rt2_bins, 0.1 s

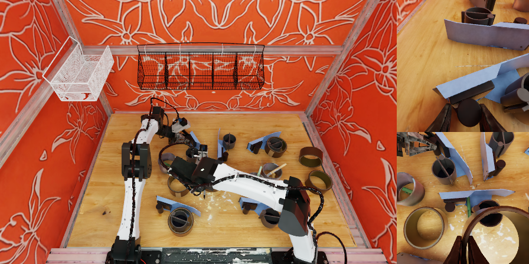R 277 57 155, 60 -5 -80, -11 -99 -1, 9. L 541 127 46, 8 -84 -53, -100 -10 0, 34. Camera -126 68 894, 64 0 -77, 0 -100 0

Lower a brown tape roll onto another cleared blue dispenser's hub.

0 134 131 128 127 127 142 255 128 128 128 128 128 128 255
